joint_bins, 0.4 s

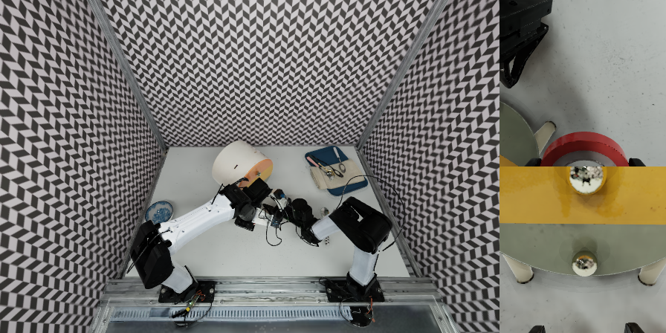R joints 38 108 31 61 -8 -2, 338 -13 66, 66 69 -30, 72 -69 1, 51. L joints -50 88 74 -60 -5 63, 226 67 144, 24 -15 -96, -90 34 -28, 51. Camera -115 65 882, 63 1 -78, 0 -100 -1

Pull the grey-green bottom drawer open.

128 128 128 129 129 127 146 128 129 129 127 127 128 126
